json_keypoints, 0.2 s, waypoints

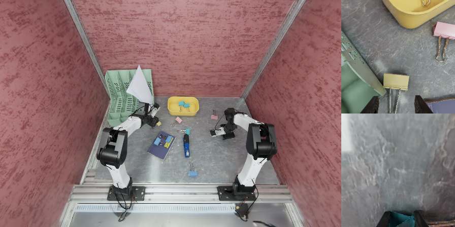R 349 -313 14, 1 1 -100, 99 12 2, 29. L 443 170 89, 53 -37 -76, -58 -82 -1, 44. Camera -118 71 886, 61 -1 -79, 0 -100 1
{"right": {"points": [347.3, -313.5, 134.4, 324.7, -315.5, 14.1, 373.3, -309.8, 14.8]}, "left": {"points": [379.9, 214.2, 181.1, 424.9, 143.9, 89.1, 461.9, 196.3, 89.6]}}

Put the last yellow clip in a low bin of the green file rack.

{"right": {"points": [338.6, -312.5, 151.2, 323.1, -313.6, 30.9, 357.5, -309.6, 31.4]}, "left": {"points": [355.3, 243.9, 182.1, 390.7, 169.8, 88.9, 431.8, 219.3, 87.4]}}
